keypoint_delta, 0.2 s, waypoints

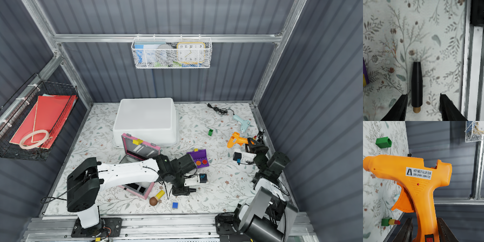R 318 704 451, -21 15 97, 9 -98 18, 29. L 17 790 265, 36 93 -1, 2 -2 -100, 42. Camera 867, -1 77 64, 100 1 0

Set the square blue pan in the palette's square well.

R500500500503471505498528495 L470502462462511494474509503
